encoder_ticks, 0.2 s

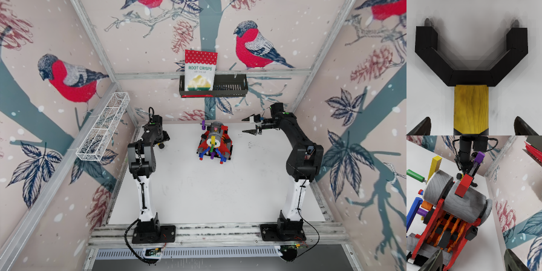R joints -2 122 113 -54 -70 -92, 480 -168 251, 19 94 -30, 88 -3 47, 59. L joints 2 134 110 -46 -9 -25, 536 359 55, 33 18 -93, 49 -87 1, 79. Camera -124 54 897, 64 1 -77, -1 -100 -2
2022,3435,3331,1430,1246,999,59,2068,3568,3303,1526,1948,1765,79

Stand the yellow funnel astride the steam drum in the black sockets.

2022,3442,3330,1419,1247,999,60,2073,3600,3305,1558,1951,1771,80
